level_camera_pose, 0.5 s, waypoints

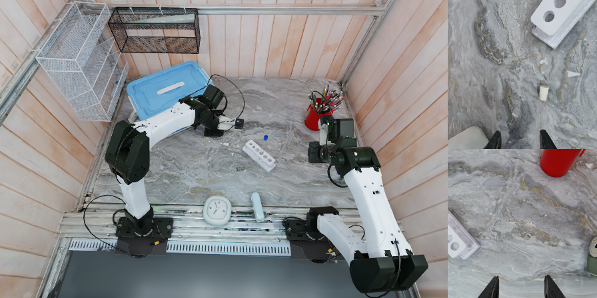R 306 693 411, 2 81 58, 100 0 -3, 39. L -16 760 552, 38 88 29, -12 35 -93, 32. Camera 880, -1 86 52, 100 1 0
R577673353502581558600500497039 L496690388538588529488535407032

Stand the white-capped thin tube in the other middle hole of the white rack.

R577673353501581558600500498039 L489704389519594529480532408033
